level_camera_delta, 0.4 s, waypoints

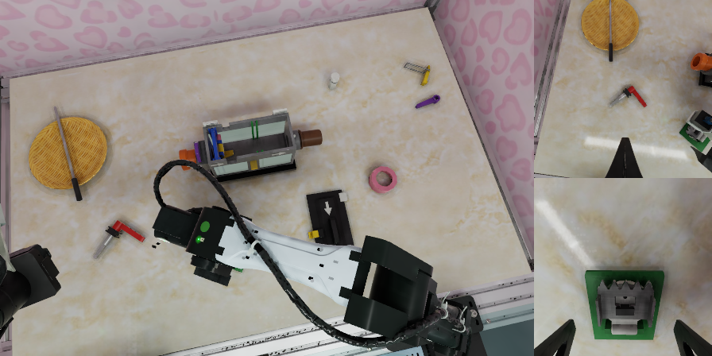R -83 733 57, -3 100 1, 34 0 94, 88. L -333 527 29, -10 86 50, 93 -10 36, 0. Camera 767, 0 96 28, 100 0 0

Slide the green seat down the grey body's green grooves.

R502521499499500496501 L500500500
